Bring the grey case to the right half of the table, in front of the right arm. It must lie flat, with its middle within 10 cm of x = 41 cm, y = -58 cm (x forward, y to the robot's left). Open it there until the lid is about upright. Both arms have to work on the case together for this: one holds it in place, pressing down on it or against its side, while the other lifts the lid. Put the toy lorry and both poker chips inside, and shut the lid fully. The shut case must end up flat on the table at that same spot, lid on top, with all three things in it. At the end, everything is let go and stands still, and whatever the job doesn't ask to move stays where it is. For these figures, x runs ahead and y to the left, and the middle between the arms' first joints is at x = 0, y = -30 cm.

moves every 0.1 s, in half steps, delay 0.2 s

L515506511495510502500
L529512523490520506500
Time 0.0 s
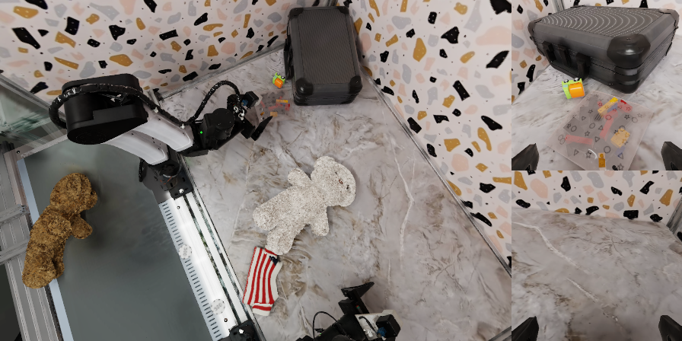C575 R576664207587530540545489411094 L496665344566527570570513430094

L541512548486522507500
L551506560486526507500
L548504552487524505500
L545506550488524506500
L543506554487522505500
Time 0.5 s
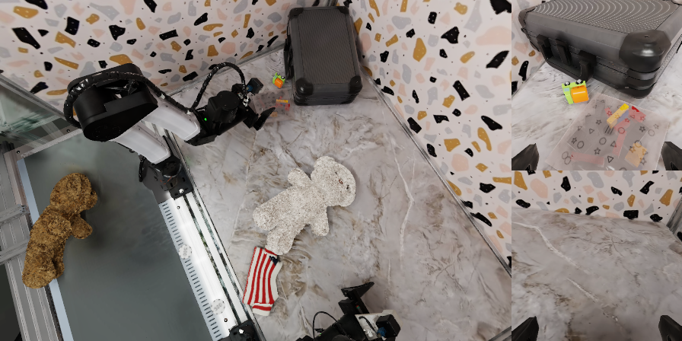C575 R576664207587530540545489411094 L500667355568535565566509426094

L541504566487518505500
L533500547492516503500
L534498545493512501500
L533498551493510501500
L539492572496506500500
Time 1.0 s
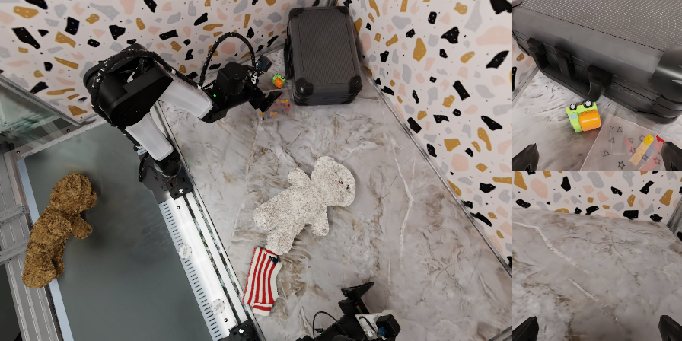C575 R576664207587530540545489411094 L506669368571542556561503421094

L553486561499502497500
L564488537502502496500
L561490511502504496500
L555486497503506495500
L546482491503504495500
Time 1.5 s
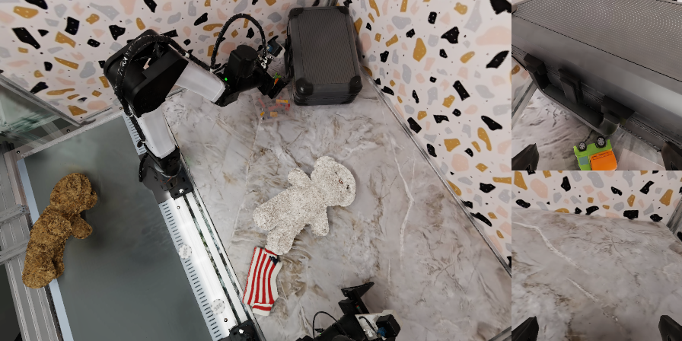C575 R576664207587530540545489411094 L516668377572542555560502420094

L547478489502502492500
L557478483502500492500
L565480480502500492500
L568480479501498494500
L569482480501496494500
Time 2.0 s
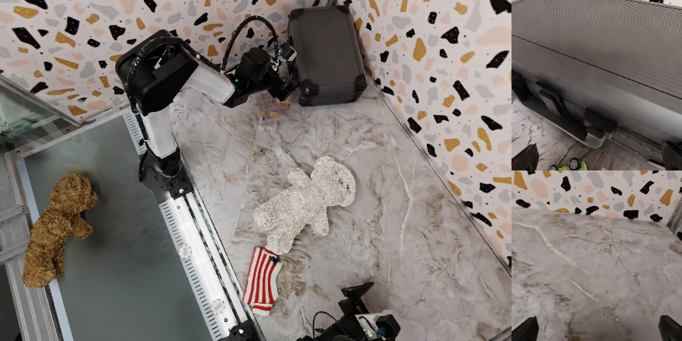C575 R576664207587530540545489411094 L523668374573542554558502419094

L567482481501496494500
L565484480501496494500
L565484480501494494500
L565484480501494494500
L566482478501496494500
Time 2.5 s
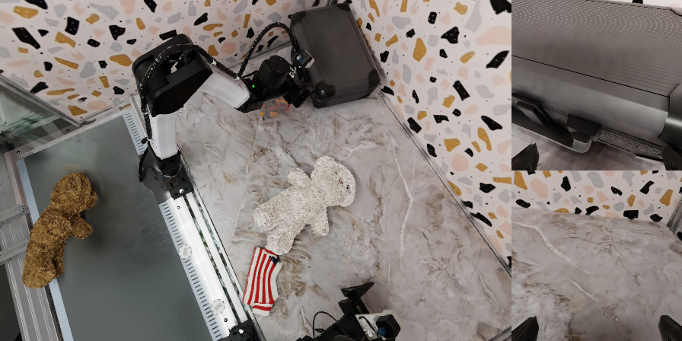C575 R576664207587530540545489411094 L535667368573542554558503419094

L561482483501496494500
L546484491501496494500
L539482492501496494500
L535482492501496494500
L531482495501498494500
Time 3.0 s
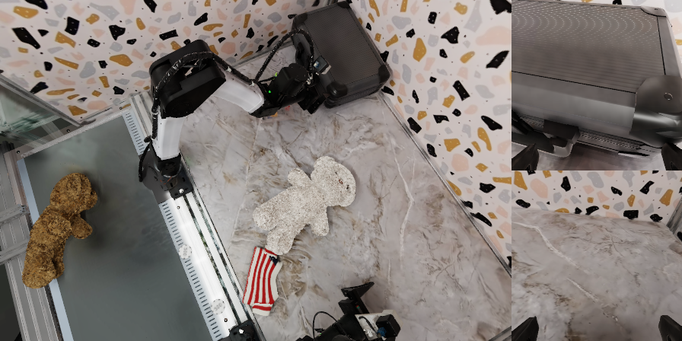C575 R576664207587530540545489411094 L545667363574541554558503419094

L520486496501498494500
L506490501
L499494502502496496500
L493496501501496498500
L488498501
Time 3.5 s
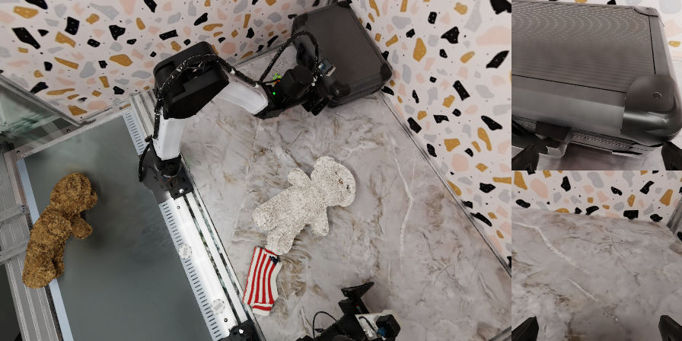C575 R576664207587530540545489411094 L546667362574541554558503419094

L485500499500496500500
L488496501
L494486504
L496482503503496495500
L498482504503496495500
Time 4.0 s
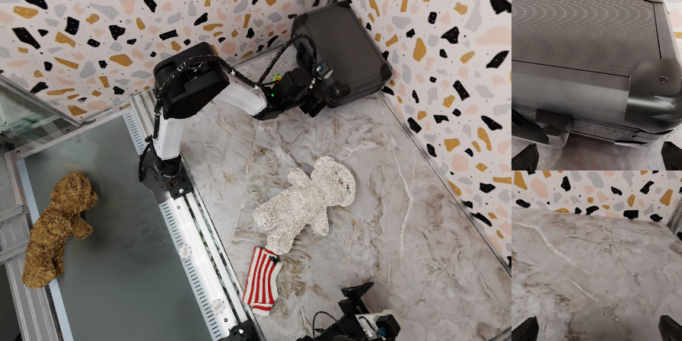C575 R576664207587530540545489411094 L545669362572543554558503419094

L498482504503496495500
L498480504503496495500
L499480502503498495500
L499480502503498495500
L502478501501500494500
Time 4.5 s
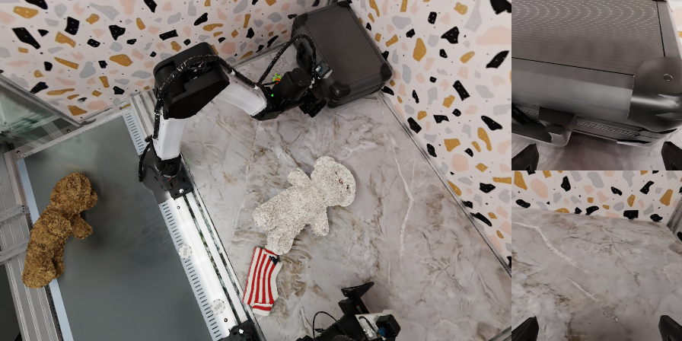C575 R576664207587530540545489411094 L544670362571544555559504420094

L504478502501500494500
L504484500
L504494500
hold
hold
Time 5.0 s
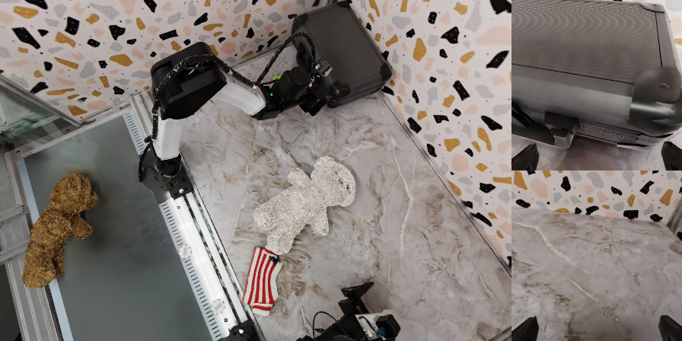C575 R576664207587530540545489411094 L544667362572541555560503420094

hold
L496494505492510503500
L491488509482518505500
L483470527477524502500
L476450546473524500500
L482454538476522500500
L488464539478522500500
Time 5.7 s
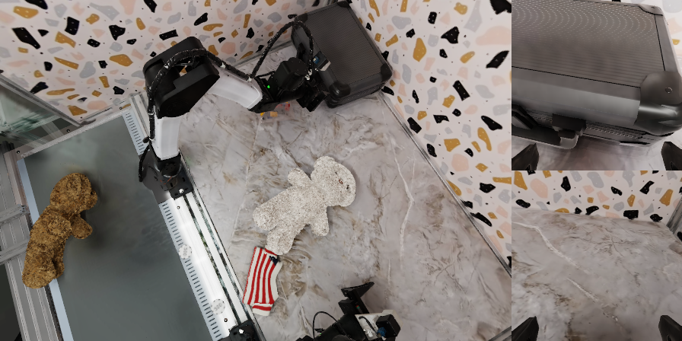C575 R576664207587530540545489411094 L541661369576544547555494417094

L492480540477524502500
L491486551475524501500
L491496542480518504500
L495520547480518506500
L499542548478518509500
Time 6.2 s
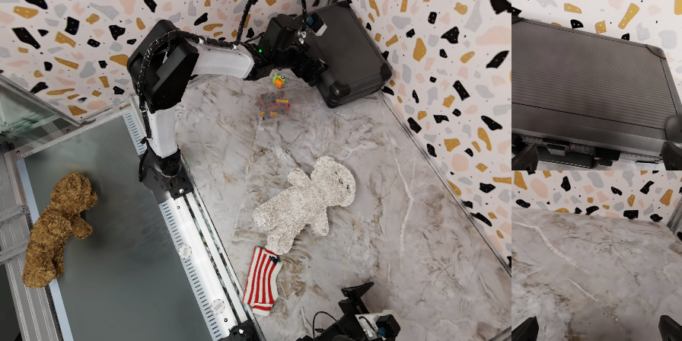C575 R576664207587530540545489411094 L538648383582542539549483414094

L502548561478518509500
L496546545482514509500
L495538548483514507500
L498536550481516507500
L503534550482516505500
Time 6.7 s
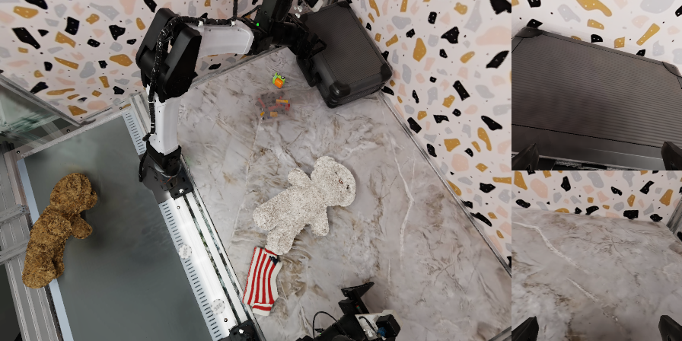C575 R576664207587530540545489411094 L538648395584544532545476414094

L494538559480514506500
L491544560477514507500
L495542562478516505500
L494544559477516507500
L493546548477516507500
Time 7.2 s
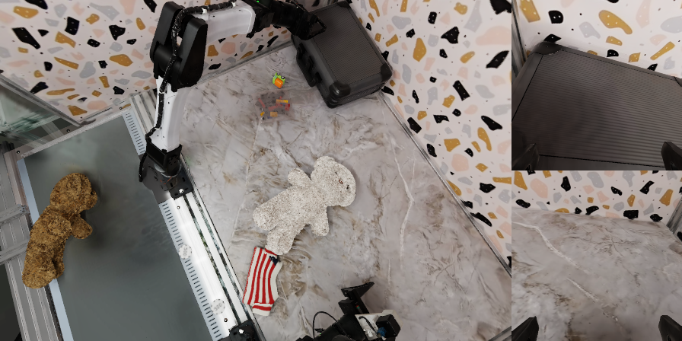C575 R576664207587530540545489411094 L539646411586543526541470414094

L494546541477516507500
L499556535480514506500
L503564535482512505500
L513584524487510505500
L521600517491508505500
